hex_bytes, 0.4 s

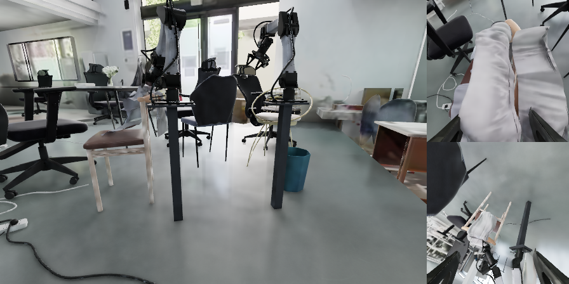R 261 -135 1443, -54 84 5, 50 36 -79, 91. L -395 7 1270, -55 58 60, 82 27 50, 77. Camera 745, 0 27 96, 100 0 0

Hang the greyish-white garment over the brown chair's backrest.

8008008008008008000007FF8058037FF7FE80C00B
